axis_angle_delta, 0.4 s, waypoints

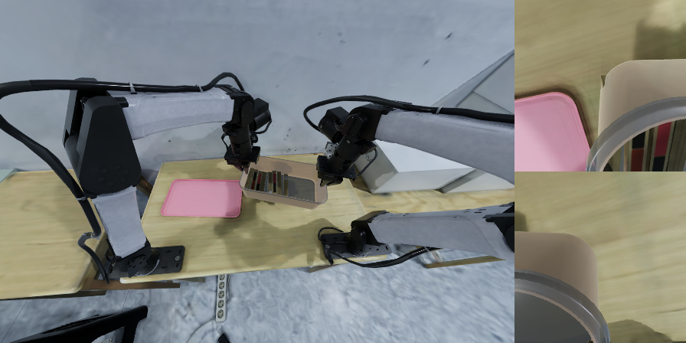R 170 -237 99, -2 7 -100, -27 -96 -7, 3. L 243 14 95, -6 -6 -100, -28 -96 8, 2. Camera -82 0 531, 59 -5 -81, -7 -100 0

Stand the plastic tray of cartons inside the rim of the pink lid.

right position: 0.4 0.0 0.8; rotation: 0.22 -0.93 -0.30 1.7; gripper: 0.0
left position: 0.5 -0.1 0.8; rotation: -0.36 -0.93 0.00 1.6; gripper: 0.0
